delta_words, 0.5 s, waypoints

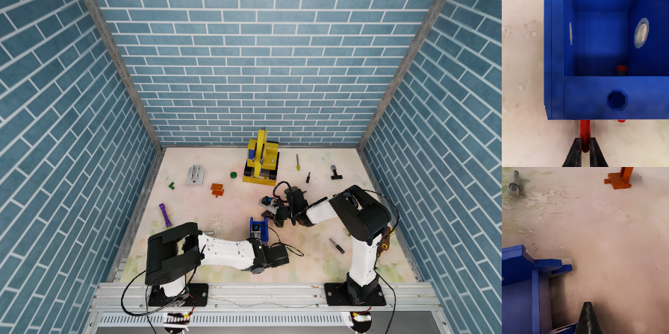R 65 856 437, -79 58 20, 25 0 97, 0. L 23 850 266, 0 90 43, 100 0 1, 9. Camera 874, 1 77 64, 100 -1 0

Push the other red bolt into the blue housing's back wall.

R near 1 ccw 1 L left 1 up 1 away 19 cw 2 close 9
